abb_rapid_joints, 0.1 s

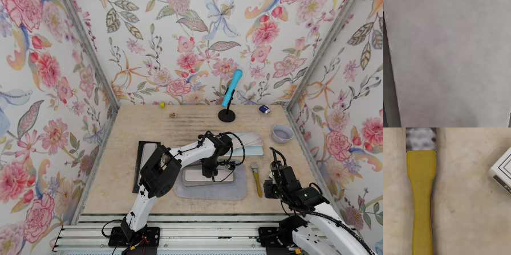R joints 20 39 26 -48 12 19, 184 -271 82, 52 -2 -85, -4 -100 0, 40. L joints -49 123 98 -66 0 41, 265 -7 49, -1 2 -100, -100 1 1, 38. Camera -124 67 863, 64 1 -77, 0 -100 -1
T_ROB_R: MoveAbsJ [20.3,38.7,26.1,-47.9,11.5,19.3], vmax, fine, tool0;
T_ROB_R: g_MoveTo 39.5;
T_ROB_L: MoveAbsJ [-49.3,123.0,98.0,-65.8,0.1,41.0], vmax, fine, tool0;
T_ROB_L: g_MoveTo 38.4;

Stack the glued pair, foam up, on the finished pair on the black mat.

T_ROB_R: MoveAbsJ [20.3,38.7,26.1,-47.9,11.4,19.3], vmax, fine, tool0;
T_ROB_R: g_MoveTo 38.9;
T_ROB_L: MoveAbsJ [-49.7,123.5,96.7,-64.0,0.1,40.1], vmax, fine, tool0;
T_ROB_L: g_MoveTo 38.3;
